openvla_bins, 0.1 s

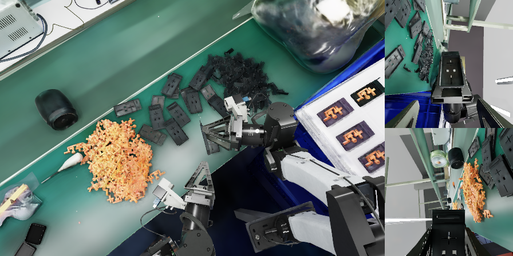R 40 11 654, -99 -6 16, 13 39 91, 40. L 31 105 620, 18 -91 37, -10 -39 -92, 73. Camera 779, 0 -28 -96

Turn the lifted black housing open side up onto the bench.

128 128 128 128 128 128 82 128 128 128 128 128 128 205
